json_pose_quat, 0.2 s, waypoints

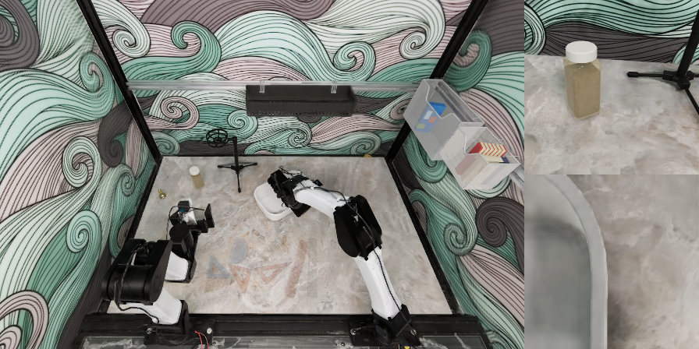R 436 -98 41, 38 -35 -85, -82 -55 -14, 35. L 366 302 122, 99 4 -13, 5 -100 7, 94. Camera -121 54 884, 65 1 -76, 1 -100 0
{"right": {"position": [0.436, -0.098, 0.041], "rotation": [0.062, 0.841, -0.468, 0.263], "gripper": 0.035}, "left": {"position": [0.366, 0.302, 0.122], "rotation": [0.009, 0.752, 0.040, 0.658], "gripper": 0.094}}

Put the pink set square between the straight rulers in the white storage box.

{"right": {"position": [0.429, -0.095, 0.085], "rotation": [0.064, 0.846, -0.464, 0.254], "gripper": 0.036}}
